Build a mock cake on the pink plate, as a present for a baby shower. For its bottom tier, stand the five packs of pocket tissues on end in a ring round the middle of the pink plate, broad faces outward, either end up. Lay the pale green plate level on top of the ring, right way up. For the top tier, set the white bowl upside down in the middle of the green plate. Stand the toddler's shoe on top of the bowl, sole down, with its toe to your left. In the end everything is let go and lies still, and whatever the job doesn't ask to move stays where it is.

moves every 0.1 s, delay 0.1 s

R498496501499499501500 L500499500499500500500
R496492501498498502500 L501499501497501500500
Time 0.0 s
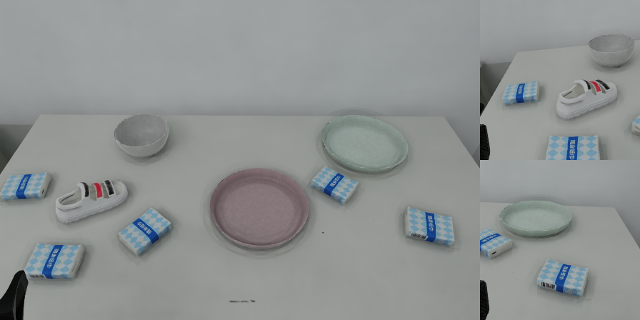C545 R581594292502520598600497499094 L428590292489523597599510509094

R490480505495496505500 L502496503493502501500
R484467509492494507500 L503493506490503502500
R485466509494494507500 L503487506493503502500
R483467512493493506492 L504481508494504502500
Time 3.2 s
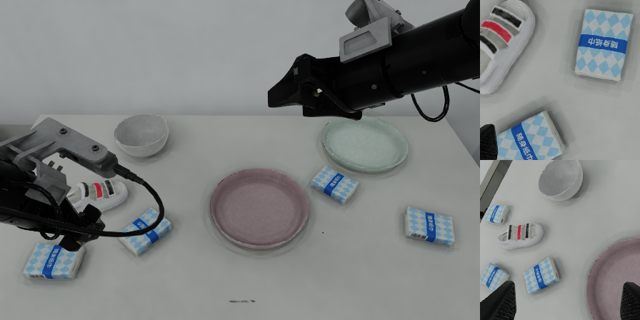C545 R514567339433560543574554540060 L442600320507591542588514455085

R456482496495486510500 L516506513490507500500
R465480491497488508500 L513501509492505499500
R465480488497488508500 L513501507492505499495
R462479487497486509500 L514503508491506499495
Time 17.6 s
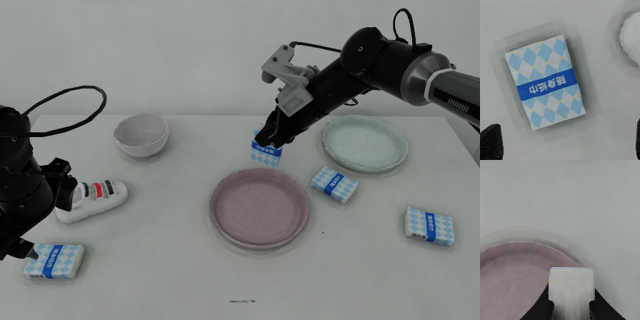C545 R511602363443579522543506590016 L429611321485598513524491597078

R506506502501499496490 L484508502496490503500
R506506501501499497490 L486506502498494504500
R506506501501499497490 L486505501498494504500
R506506502501499496490 L485506501497493503500
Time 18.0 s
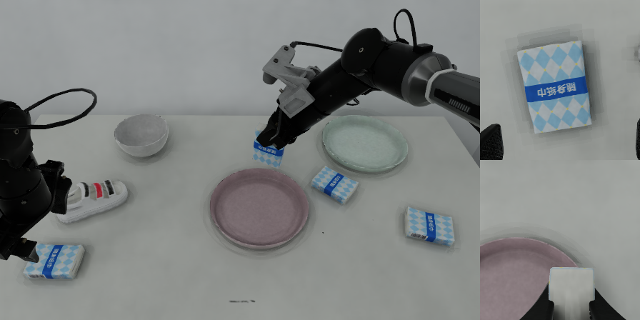C545 R511602364443579523542504590016 L427612321486599507511495599078

R506506502501499496490 L483507500496492503500
R505506502500500497490 L485506501497495504500
R505506502500500497490 L486504500497497505500
R504506501 L487503500498499505500
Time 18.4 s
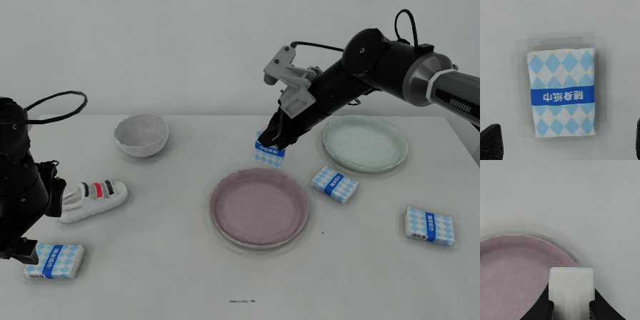C545 R512602364444579523542504591016 L426614321488599501502499600078

R504506501 L488503501499500505500
R504506501 L488503501499501505500
R504506501 L489502501500502505500
R503505501 L489502500500503505500
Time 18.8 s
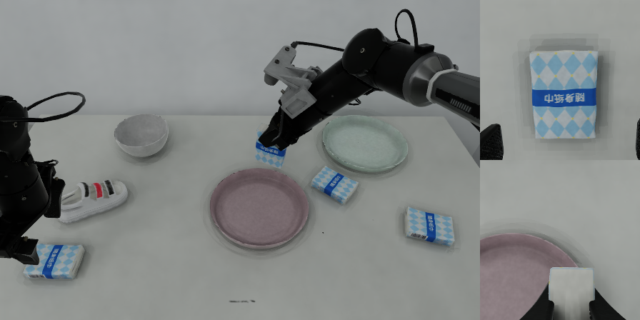C545 R512602364444580523542503591016 L426614321489599500499500600078

R502504501 L489501501500503506500
R501503501 L489501501500503506500
R500503500 L490501500500503505500
R500502500 L492501500500502504500
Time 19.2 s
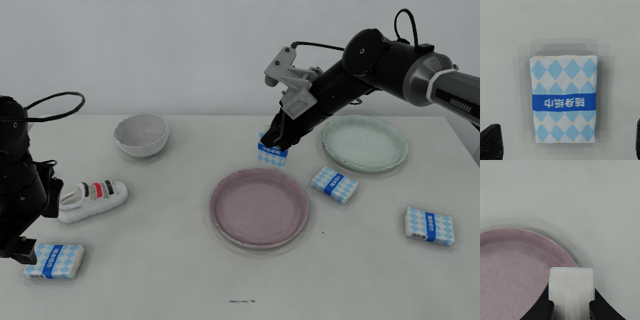C545 R513603364445581523542502591016 L424614321486599500500500600078

L495502500
L497502500
hold
hold
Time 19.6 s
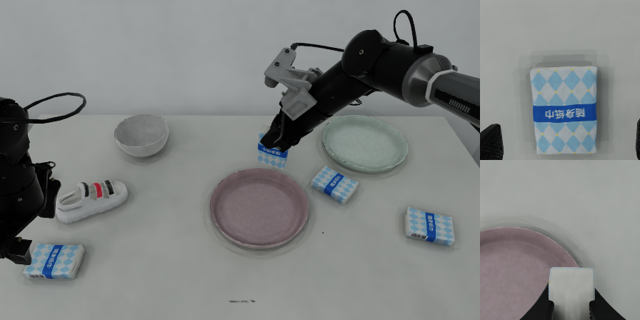C545 R513603364446581523542502591016 L423614321484599500501500600078

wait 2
R500502500 L500502500
R499505500 L500504500
R499515499 L498512500
R499526497499500499490 L496519500
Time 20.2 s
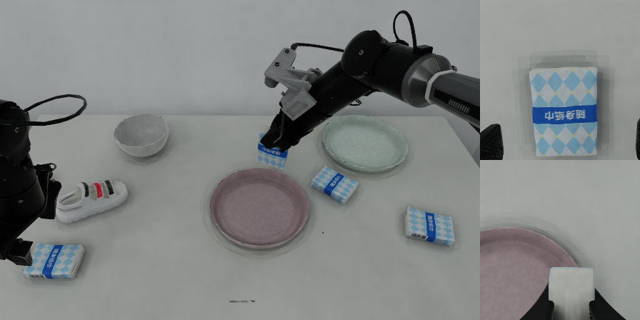C545 R513604364446581524542502591016 L423616321484599500501500600078

R498533495 L494527500
R496534494499499499490 L494531501
R495527494 L495529501
R494521494 L495526501
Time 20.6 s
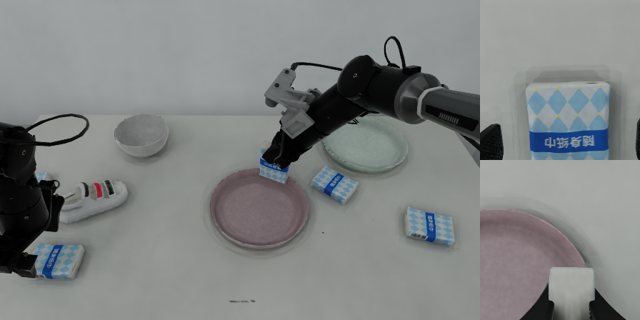C545 R514614364448582524544502590016 L421626320484599499501501600078

R494513494 L496519501
R495508495 L497514501
R495505495 L499508501
R496503495 L500504501
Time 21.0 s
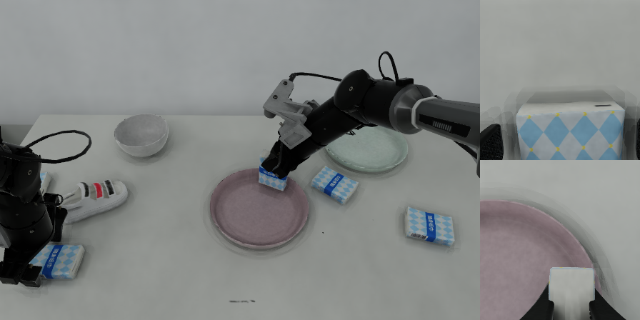C545 R514617364447582524543501590016 L420631320484599500502500600078

R496503495
R496504495
R496504495
R496503496
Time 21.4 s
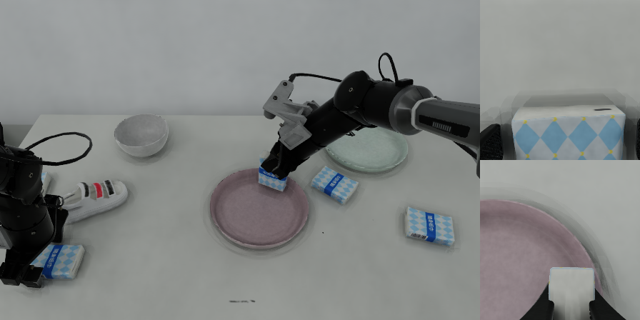C545 R514618363447582524543502590016 L420632321484599500502500600078

R497503497 L500500499499500500460
R498502498 L500500499499500500460
R499504498 L500500500500500500465
R499505499 L500500500500500500482
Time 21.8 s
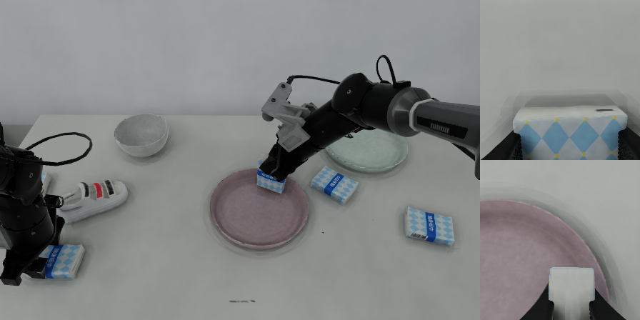C545 R513618363447582523543502590016 L420632321484599500502500600047

R500504499 L500498500500500500482
R500503499 L500496500500500500482
R499501499500500499540 L501492500
R499501500500500499540 L502489500
